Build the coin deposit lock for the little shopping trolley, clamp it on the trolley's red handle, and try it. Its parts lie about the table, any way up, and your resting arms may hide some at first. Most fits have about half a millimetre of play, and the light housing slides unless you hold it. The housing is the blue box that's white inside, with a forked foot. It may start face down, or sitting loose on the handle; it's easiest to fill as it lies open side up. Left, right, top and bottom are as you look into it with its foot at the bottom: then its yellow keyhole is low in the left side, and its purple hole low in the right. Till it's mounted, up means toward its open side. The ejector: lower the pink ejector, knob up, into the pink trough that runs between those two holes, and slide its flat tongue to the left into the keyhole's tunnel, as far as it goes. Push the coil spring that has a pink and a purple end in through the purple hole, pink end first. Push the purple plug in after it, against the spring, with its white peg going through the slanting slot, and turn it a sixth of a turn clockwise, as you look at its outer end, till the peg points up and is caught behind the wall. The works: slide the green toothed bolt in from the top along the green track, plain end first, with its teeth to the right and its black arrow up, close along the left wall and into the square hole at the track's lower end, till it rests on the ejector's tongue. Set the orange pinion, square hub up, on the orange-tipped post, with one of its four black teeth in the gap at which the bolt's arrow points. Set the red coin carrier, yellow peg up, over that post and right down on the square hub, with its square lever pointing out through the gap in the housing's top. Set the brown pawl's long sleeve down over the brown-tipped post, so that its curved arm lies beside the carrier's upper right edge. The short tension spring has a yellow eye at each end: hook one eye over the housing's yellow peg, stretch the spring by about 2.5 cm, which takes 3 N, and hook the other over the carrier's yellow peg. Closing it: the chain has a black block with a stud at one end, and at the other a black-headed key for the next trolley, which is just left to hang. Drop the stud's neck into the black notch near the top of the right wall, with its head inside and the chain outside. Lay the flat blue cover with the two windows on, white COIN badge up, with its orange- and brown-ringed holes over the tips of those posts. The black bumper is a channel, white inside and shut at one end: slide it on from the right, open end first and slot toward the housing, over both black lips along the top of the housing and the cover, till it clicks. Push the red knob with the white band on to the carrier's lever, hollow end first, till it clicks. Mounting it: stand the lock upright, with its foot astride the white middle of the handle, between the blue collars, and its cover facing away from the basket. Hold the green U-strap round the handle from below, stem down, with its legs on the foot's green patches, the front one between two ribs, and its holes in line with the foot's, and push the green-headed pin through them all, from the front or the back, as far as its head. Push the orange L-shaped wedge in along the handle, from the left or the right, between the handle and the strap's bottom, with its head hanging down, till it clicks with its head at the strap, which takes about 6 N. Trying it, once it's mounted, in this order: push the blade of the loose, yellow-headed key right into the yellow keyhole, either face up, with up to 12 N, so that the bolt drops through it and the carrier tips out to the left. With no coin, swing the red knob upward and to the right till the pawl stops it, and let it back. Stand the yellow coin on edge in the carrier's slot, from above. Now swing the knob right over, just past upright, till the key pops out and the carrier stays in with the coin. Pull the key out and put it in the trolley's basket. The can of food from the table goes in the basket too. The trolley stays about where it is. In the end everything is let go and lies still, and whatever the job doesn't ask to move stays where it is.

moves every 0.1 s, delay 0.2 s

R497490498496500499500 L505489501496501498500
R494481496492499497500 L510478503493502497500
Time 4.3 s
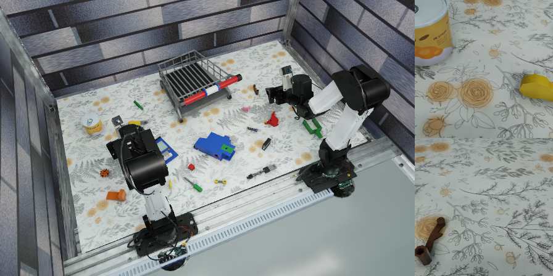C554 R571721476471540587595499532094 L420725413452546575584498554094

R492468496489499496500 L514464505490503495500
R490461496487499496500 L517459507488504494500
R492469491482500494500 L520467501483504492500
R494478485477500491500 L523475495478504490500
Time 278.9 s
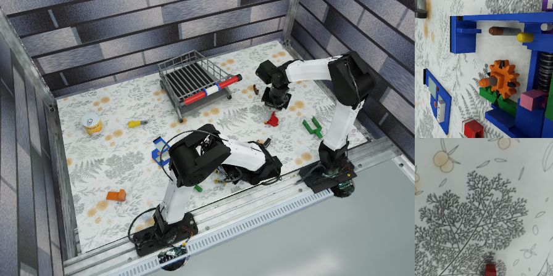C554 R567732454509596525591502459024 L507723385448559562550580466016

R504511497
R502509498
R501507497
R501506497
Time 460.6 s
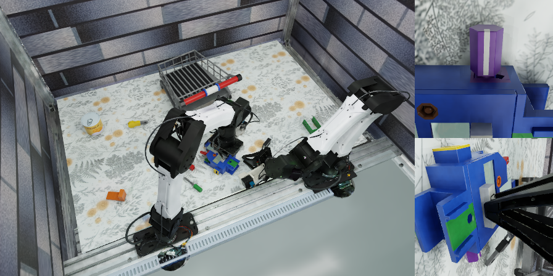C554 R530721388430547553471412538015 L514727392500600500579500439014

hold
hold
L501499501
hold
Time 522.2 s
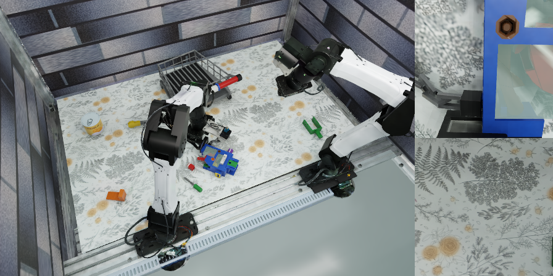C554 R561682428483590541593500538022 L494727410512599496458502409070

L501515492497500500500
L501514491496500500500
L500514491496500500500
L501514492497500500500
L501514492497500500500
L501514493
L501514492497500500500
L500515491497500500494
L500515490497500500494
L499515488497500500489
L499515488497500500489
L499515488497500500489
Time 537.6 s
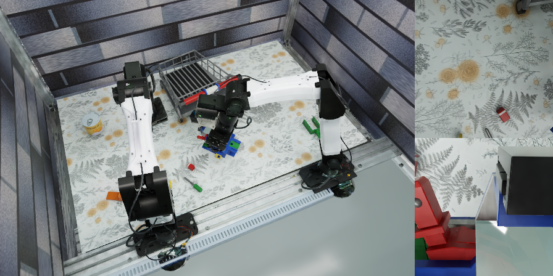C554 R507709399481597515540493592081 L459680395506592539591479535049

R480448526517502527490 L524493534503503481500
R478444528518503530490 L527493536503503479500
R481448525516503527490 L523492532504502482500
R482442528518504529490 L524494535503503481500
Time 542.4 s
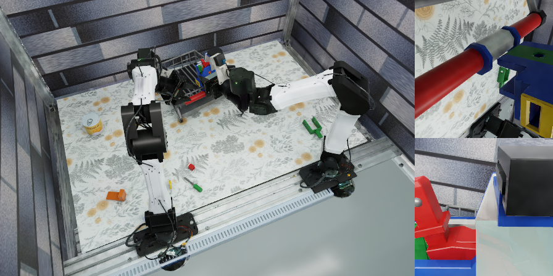C554 R500677449446513583583490556081 L486688433575559530551420531049

R504455505506501517490
R504455505506501517490
R504455505506502517490
R504455505506502517490
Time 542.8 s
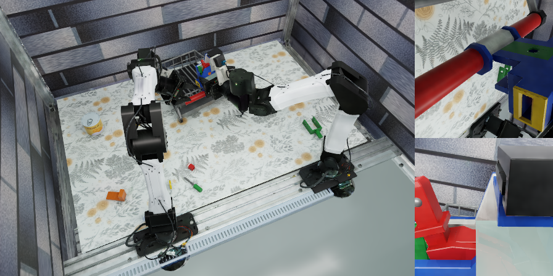C554 R500678449445513583582491556081 L486688433575559530551420531049

R504456504506502517490
R503459503506501515490
R503463502505501513490
R503469501504501511490
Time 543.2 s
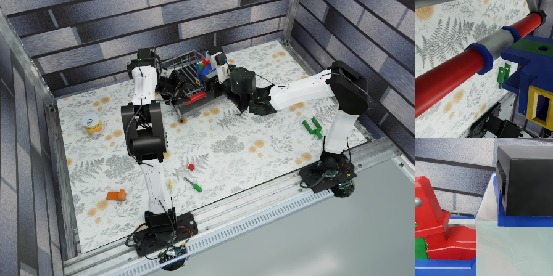C554 R500675450445508583583494555081 L486688433575559530551420531049

R502474500503501508490
R502482500502500506490
R501493500
R500503500
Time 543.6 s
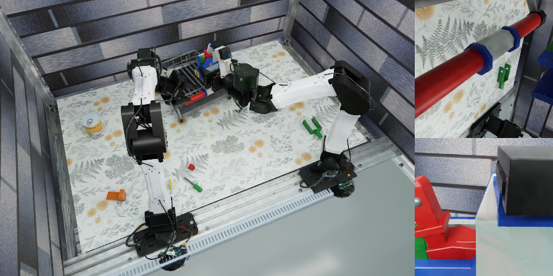C554 R500666451445500584584501555081 L486688433575559530551420531049

R499508500
R499508500499500497490
R499508500499500497490
R499508500499500497490
R499508500499500497490
R499508500
R499507500
R499506500
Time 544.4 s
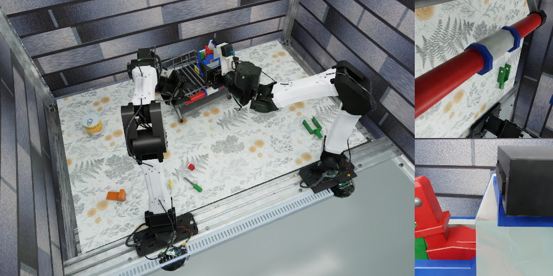C554 R501665451445499584584502555081 L486688433575559530551420531049

R499505500
R499504500
R499503500
R499502500
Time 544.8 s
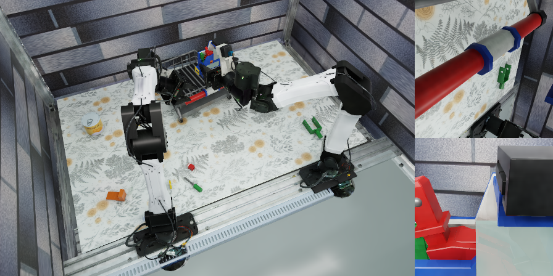C554 R501666451445500584584501555081 L486688433575559530551420531049

R499502500
R499506500
R500509500500501501490
R499514500
R500517500
R500517500
R500515500
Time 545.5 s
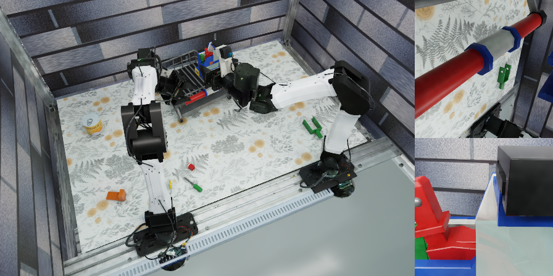C554 R500669451446501584584500554081 L486688433575559530551420531049

R500511499500501503490
R500510499500500504490
R501507499500500504490
R501508500500500503490
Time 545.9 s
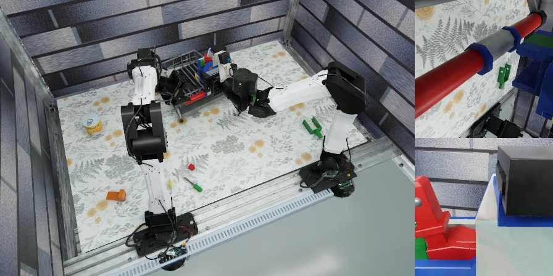C554 R500674451447501585585499553081 L486688433575559530551420531049

R500508499
R500509499
R500511499
R501508499
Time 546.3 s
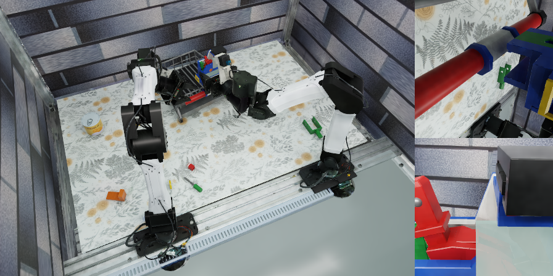C554 R500676451447501585585499553081 L486688433575559530551420531049

R501505499
R501501499
hold
hold
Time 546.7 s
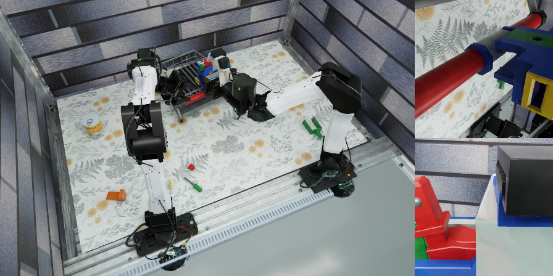C554 R500678451447501585585499553081 L486688433575559530551420531049

R500501498
R500501499
hold
hold
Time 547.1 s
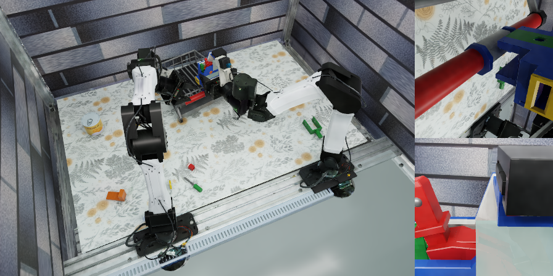C554 R501678451447500585585500553081 L486688433575559530551420531049

hold
hold
hold
R499502499500500498490
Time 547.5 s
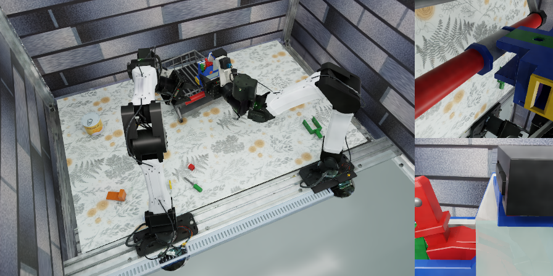C554 R501678451447500585585501553081 L486688433575559530551420531049

R498502498
R499502499
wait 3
R499501498
R498501497500499499490
R498501497
R497501497
R497501497
R497501497
R498501497
R498501497
R498500498
R498500499
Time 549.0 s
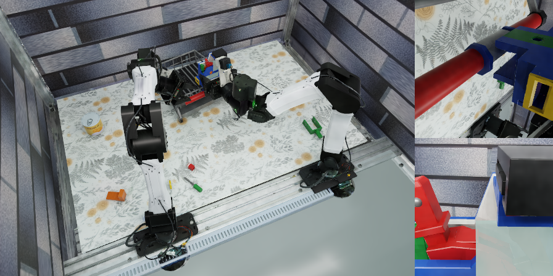C554 R500678451447500585585501553081 L486688433575559530551420531049

R499500499
hold
R499502499
R499504499
R499507500
R499510500
R500510499
R500509499
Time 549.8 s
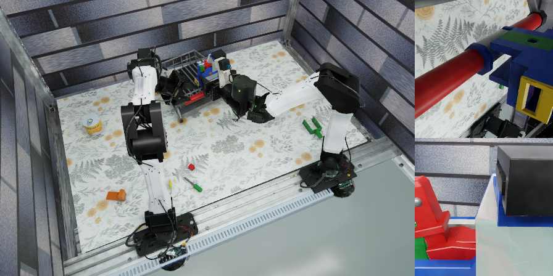C554 R500680451447501585585500553081 L486688433575559530551420531049

R500512499
R500515500
R500516500
R500516501499499497490
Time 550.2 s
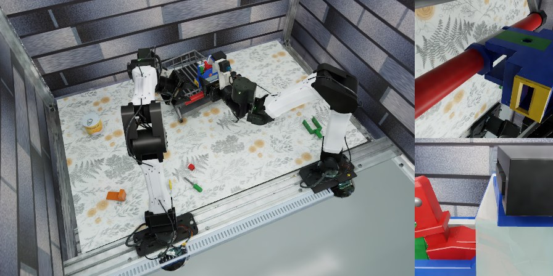C554 R500680450447499585585502553081 L486688433575559530551420531049

R499516501499499496490
R499516501499499495490
R499516501499499495490
R499516501499499495490
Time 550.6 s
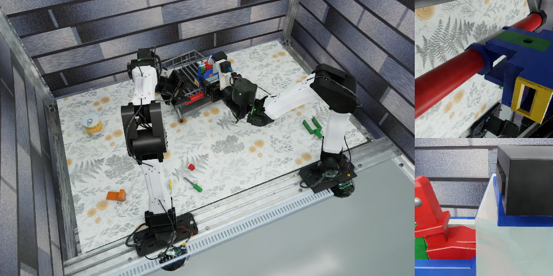C554 R500680450447497585585503553081 L486688433575559530551420531049

R498516501499499495490
R498516500499499495490
R497516500498499495490
R497516500498499495490
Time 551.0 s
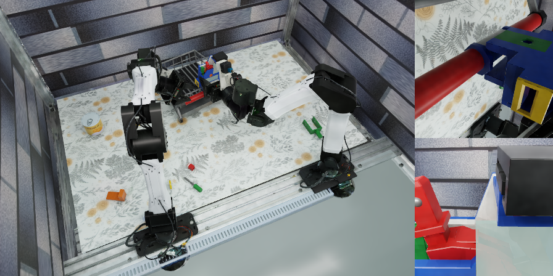C554 R500680450447496585585504553081 L486688433575559530551420531049

R497516500498499494490
R498516501498499494490
R498515502498499494490
R498514502498499494490
R498512502498499494490
R498510502498498494490
R498508503498499494490
R499506504498499495490
R499508504498499494490
R500510505498499494490
R500510505498499494490
R500510505498499494490
R500510505498499494490
R500510504498499494490
R500510505498499495490
R500510505498499494490
R500509504498499495490
R500510505498499494490
R499507504498499494490
R499504504498499493490
R499501504498499493490
R499497504498499494490
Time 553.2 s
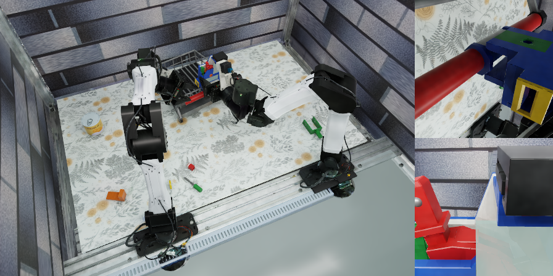C554 R500680450447496585585503553081 L486688433575559530551420531049

R500493504498500495490
R501488504499500496490
R502488504
R503488504500500500490
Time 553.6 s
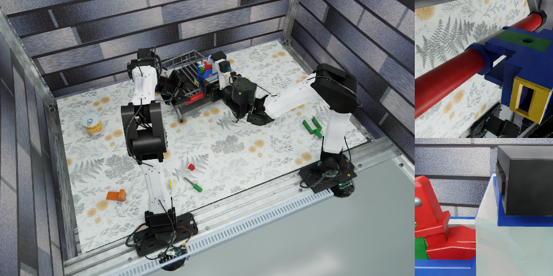C554 R500680450446499584584501554081 L486688433575559530551420531049

R503491504
R504493505
R504496505500501500490
R504496504
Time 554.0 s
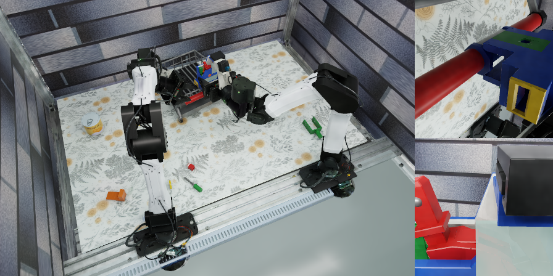C554 R499680450446501584584500554081 L486688433575559530551420531049

R504496504
R504496505
R504496505
R504496504
R503496504
R503496504
R503496504
R503496504
R504493503
R505490503499501499490
R505484503
R505480502
R504475501
R503470500
R504464500501501504490
